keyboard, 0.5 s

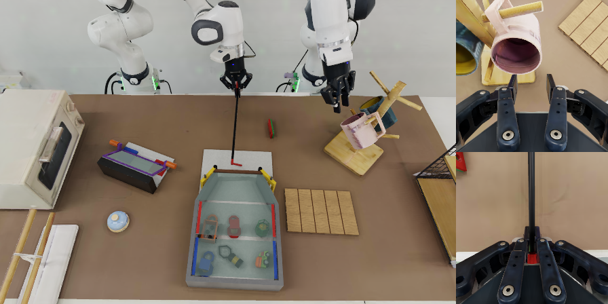R 51 833 879, 13 96 -23, -99 15 8, 9. L 364 656 643, 32 88 -34, -75 3 -66, 40. Camera 886, 1 82 58, 100 -1 0

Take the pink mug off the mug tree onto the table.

R> x9 L> d11 r1 s8 k1 q1 x1
